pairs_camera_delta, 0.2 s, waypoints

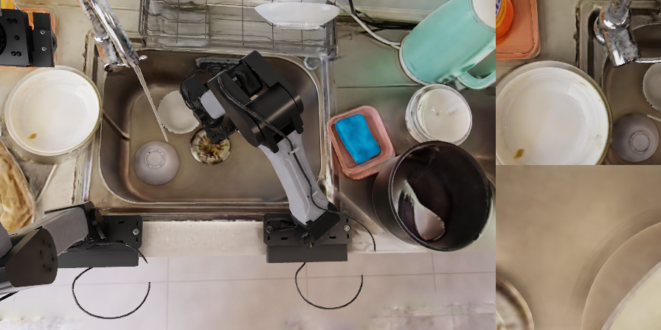R -48 -107 1035, 18 2 98, 84 -52 -14, 36. L -332 -180 536, -11 -27 96, 99 1 12, 92. Camera 1049, 12 -18 -98

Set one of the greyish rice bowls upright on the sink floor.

R: position x=+8 y=-4 z=+9 rotation rx=+1.5 ry=+1.9 rz=-0.6 grip=-36 | L: position x=+0 y=+0 z=+0
